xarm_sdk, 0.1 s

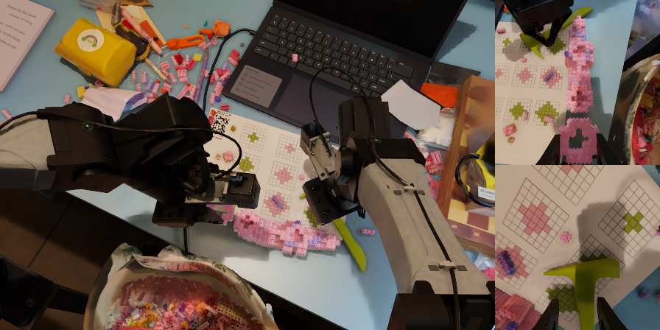R 344 -127 27, 6 16 -99, 76 -64 -6, 38. L 237 13 106, 15 -54 -83, -96 -27 0, 35. Camera 87 -107 736, 34 16 -93, 43 -90 0
right.set_servo_cartesian([343.9, -127.1, 26.8, -176.8, -9.2, 49.3])
right.set_gripper_position(350)
left.set_servo_cartesian([237.1, 13.3, 106.0, 179.7, -33.9, -74.3])
left.set_gripper_position(322)

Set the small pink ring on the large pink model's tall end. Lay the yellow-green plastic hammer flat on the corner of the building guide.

right.set_servo_cartesian([339.2, -124.9, 72.6, -169.2, -20.6, 41.1])
right.set_gripper_position(361)
left.set_servo_cartesian([237.0, 13.3, 105.9, 179.7, -33.9, -74.5])
left.set_gripper_position(266)
